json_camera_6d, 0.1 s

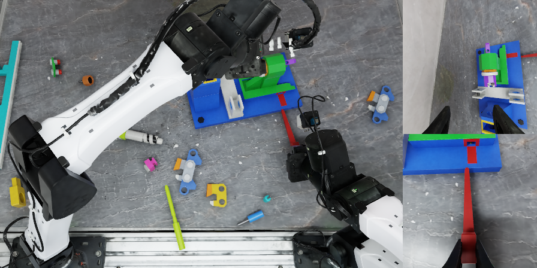R 224 37 813, -12 -33 94, 98 -16 7, 16. L 98 -167 660, 39 -25 88, 14 97 21, 52. Camera 815, 1 -32 -95
{"right": {"position": [0.224, 0.037, 0.813], "rotation": [-0.129, -0.931, -0.342, 0.984, -0.164, 0.073], "gripper": 0.016}, "left": {"position": [0.098, -0.167, 0.660], "rotation": [0.909, -0.042, -0.416, 0.143, 0.966, 0.215], "gripper": 0.052}}

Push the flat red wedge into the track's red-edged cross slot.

{"right": {"position": [0.223, 0.018, 0.816], "rotation": [-0.148, -0.918, -0.369, 0.977, -0.194, 0.092], "gripper": 0.000}, "left": {"position": [0.098, -0.167, 0.660], "rotation": [0.909, -0.042, -0.415, 0.142, 0.966, 0.214], "gripper": 0.052}}
